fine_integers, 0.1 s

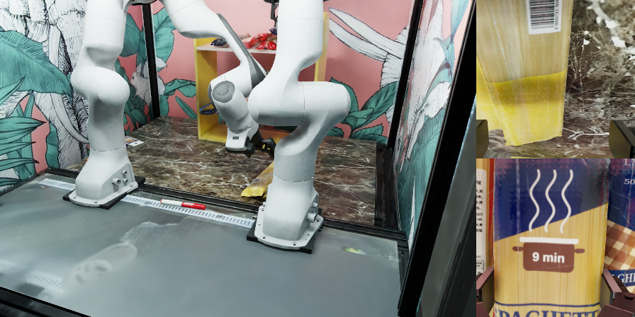R 621 -127 470, 5 7 -100, 1 -100 -7, 69. L 215 -152 89, 56 -20 -81, 15 98 -14, 85. Camera -897 -459 598, 86 30 -41, 33 -94 0
62115,-12667,46986,-30682,-102,-755,6897,21464,-15201,8862,1370,25221,-2333,8488

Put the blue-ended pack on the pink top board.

62548,-12841,46844,-30683,33,-899,8490,21567,-15426,8850,1321,25163,-2382,8466
